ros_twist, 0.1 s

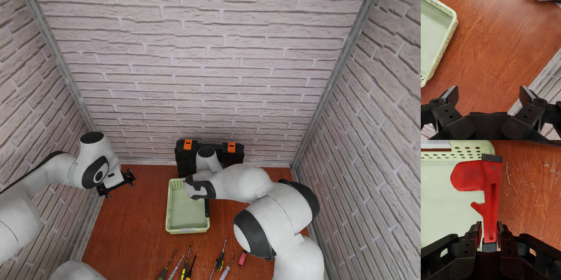R 472 -36 139, 1 0 -100, 7 -100 0, 21. L 370 326 314, 0 0 -100, -57 82 0, 85. Camera -121 -52 1157, 69 0 -73, 2 -100 1

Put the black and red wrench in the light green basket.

right_twist: {linear: {x: 0.019, y: 0.135, z: -0.048}, angular: {x: 0.02, y: -0.05, z: 0.17}}
right_gripper: {position: 0.000}
left_twist: {linear: {x: 0.000, y: 0.000, z: 0.000}, angular: {x: 0.00, y: 0.00, z: 0.00}}
left_gripper: {position: 0.085}
